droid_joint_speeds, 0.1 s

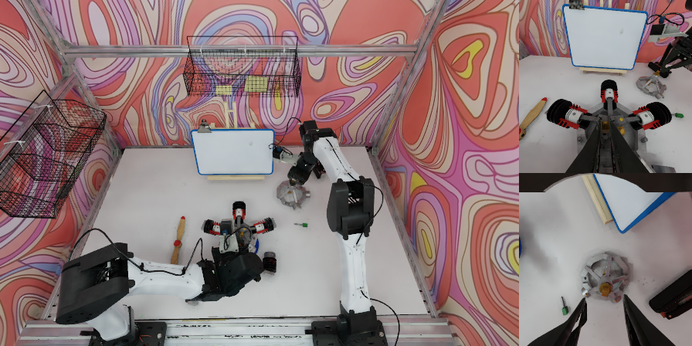R joints 8 135 126 -71 -15 -53, 490 -189 107, 13 28 -95, 89 -45 0, 47. L joints -71 97 45 6 -65 -48, 258 22 128, 95 1 -30, 4 -100 8, 9. Camera -124 -58 881, 64 0 -77, -1 -100 0

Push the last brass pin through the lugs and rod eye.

[0.00, 0.00, 0.00, 0.00, 0.00, 0.00, 0.45, 0.01, -0.02, -0.03, 0.02, 0.04, 0.05, 0.94]
